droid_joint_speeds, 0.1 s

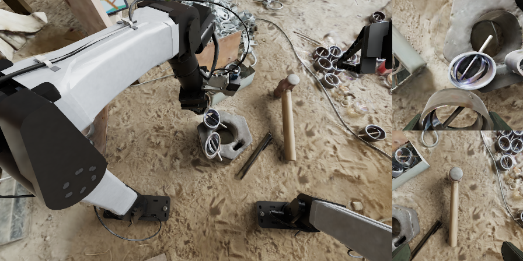R joints -13 77 98 -83 -6 -12, 280 -272 307, 49 1 -87, 2 -100 1, 92. L joints -27 102 88 -70 12 65, 299 41 136, 0 -22 -97, -100 4 -1, 66. Camera 38 26 542, 38 6 -92, 5 -100 -4

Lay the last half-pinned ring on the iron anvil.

[0.00, 0.00, 0.00, 0.00, 0.00, 0.00, 0.00, -0.23, 0.12, 0.09, 0.05, 0.03, 0.11, 0.73]
